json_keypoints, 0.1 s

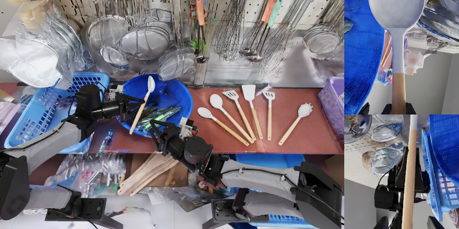R 216 16 251, 68 73 -2, -13 10 -99, 46. L 328 69 232, 40 -90 -20, 16 -14 98, 16. Camera -119 -38 825, 56 -1 -83, 1 -100 2
{"right": {"points": [133.8, -71.8, 253.1, 220.3, 12.3, 283.4, 211.7, 19.0, 218.8]}, "left": {"points": [280.4, 176.9, 256.2, 330.9, 66.8, 249.8, 325.1, 71.9, 215.0]}}

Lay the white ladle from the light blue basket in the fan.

{"right": {"points": [131.8, -73.5, 250.1, 220.4, 7.5, 282.9, 212.1, 16.2, 218.4]}, "left": {"points": [283.6, 175.6, 260.4, 333.1, 66.6, 247.5, 330.1, 69.4, 228.0]}}
